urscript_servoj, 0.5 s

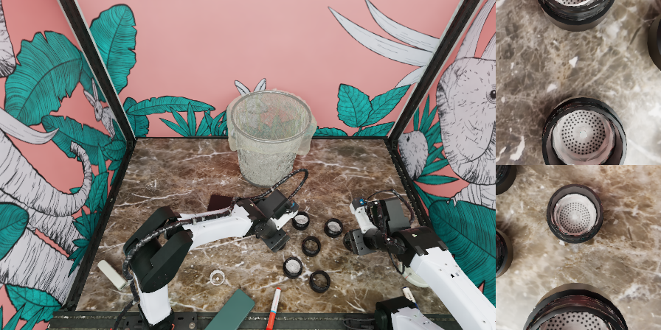R joints 13 52 39 -50 -1 -2, 217 -254 126, 45 11 -89, 25 -97 0, 53. L joints -56 102 67 -31 0 0, 254 -19 71, 25 -33 -91, -79 -62 1, 70. Camera -141 64 890, 64 0 -77, 1 -100 0
servoj([0.2299, 0.9026, 0.6871, -0.8710, -0.0095, -0.0286]) # right
rq_move(107) # right
servoj([-0.9770, 1.7870, 1.1761, -0.5323, -0.0041, 0.0025]) # left
rq_move(58) # left

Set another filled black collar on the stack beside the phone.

rq_move(222) # right
servoj([-0.9820, 1.8757, 1.1700, -0.4378, -0.0041, -0.0010]) # left
rq_move(56) # left
